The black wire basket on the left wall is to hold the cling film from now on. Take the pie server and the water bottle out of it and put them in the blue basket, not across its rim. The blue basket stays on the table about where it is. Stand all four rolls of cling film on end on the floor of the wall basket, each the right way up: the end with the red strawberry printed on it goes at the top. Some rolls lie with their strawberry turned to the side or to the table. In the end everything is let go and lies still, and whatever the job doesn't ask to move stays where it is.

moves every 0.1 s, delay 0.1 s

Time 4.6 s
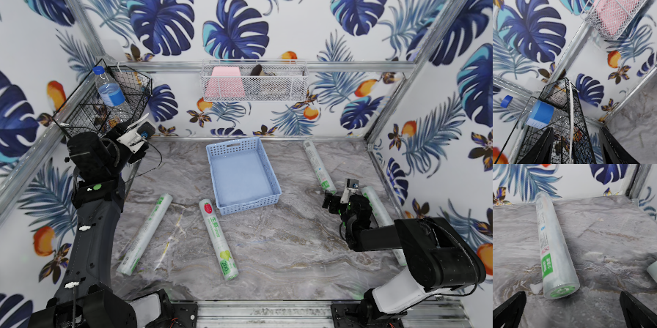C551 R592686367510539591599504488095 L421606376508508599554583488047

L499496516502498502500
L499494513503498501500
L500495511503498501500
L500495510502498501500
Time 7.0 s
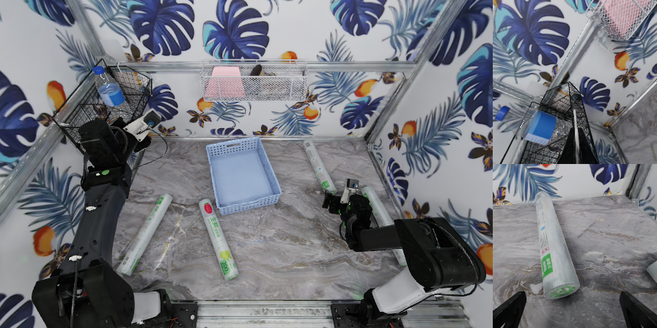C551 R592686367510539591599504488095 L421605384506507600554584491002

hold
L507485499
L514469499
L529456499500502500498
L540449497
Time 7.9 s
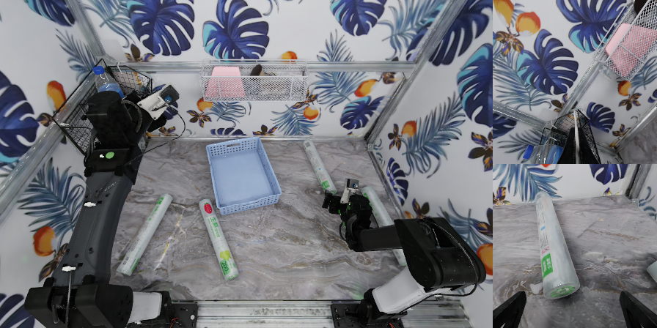C551 R592686367510539591599504488095 L444581384514502599552585491002

L550474498495501500498
L549473497495501500498
L530484497496499500498
L510497498495497501498
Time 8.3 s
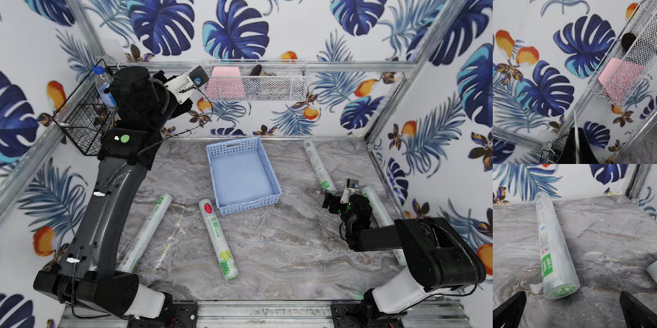C551 R592686367510539591599504488095 L464569383521502598551585488002

L496509499495496501498
L492507500496496501498
L495502499
L497500499
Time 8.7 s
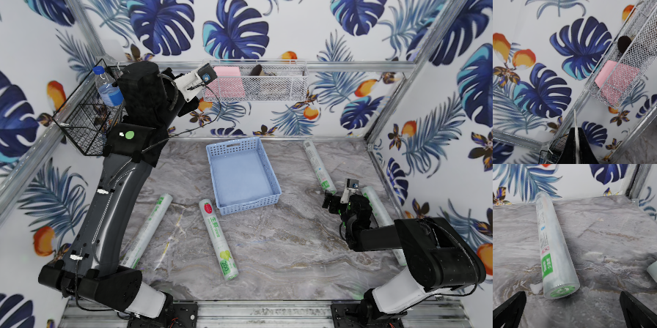C551 R592686367510539591599504488095 L463572383517506598551585485002

L497499499
L498497499
L499497500
L500498500
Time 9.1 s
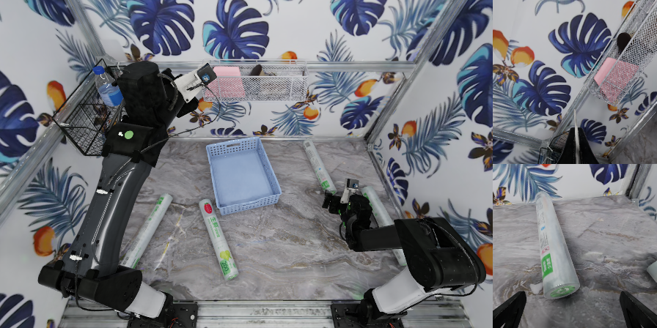C551 R592686367510539591599504488095 L463572383517507598551585485002

L500499500
hold
hold
L505512504495499493498
L509524508491497487498
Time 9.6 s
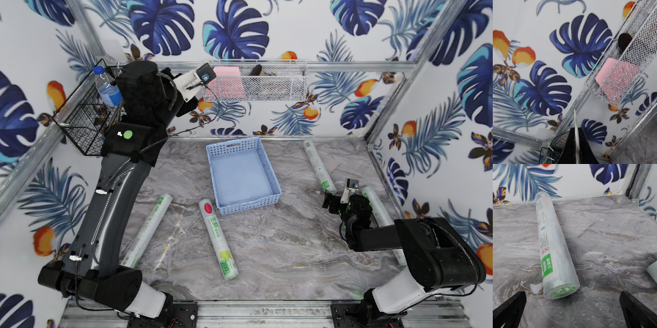C551 R592686367510539591599504488094 L463572383516507598551585485002

L514535512486495482498
L517543514484494479498
L518546514482493478498
L516545512482492477498
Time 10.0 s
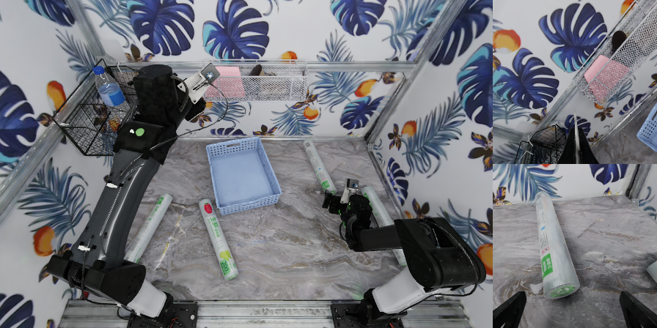C551 R592686367510539591599504488094 L466582387513518598565573478002

L514543511482492477498
L515540509483492476498
L515537509484491476498
L516538508484491476498
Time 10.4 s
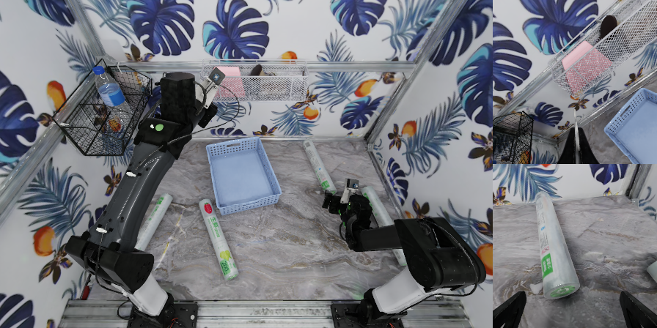C551 R592686367510539591599504488094 L470595391510532594580554473002

L517538508484492476498
L517540508483492476498
L518540508483492476498
L520540507483492476498
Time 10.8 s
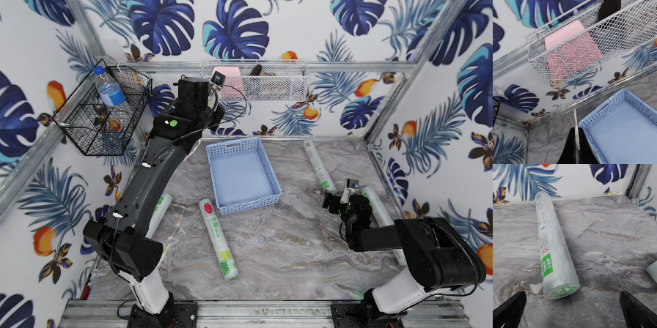C551 R592686367510539591599504488094 L474607396510544589591532474002

L521540506483493475498
L522540506482493475498
L522540506482493475498
L523540506482493475498
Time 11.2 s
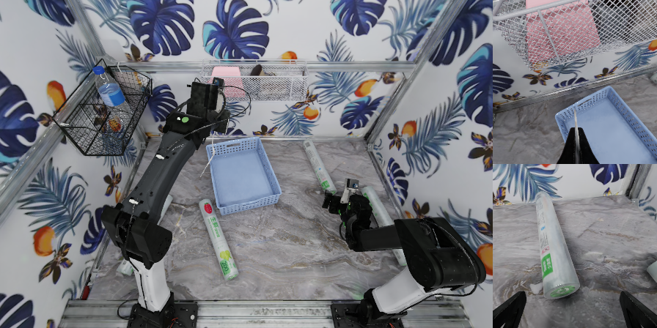C551 R592686367510539591599504488094 L479618399513555582598507479002

L522542505481493476498
L522542505481494476498
L522542506481493476498
L522542505481493476498
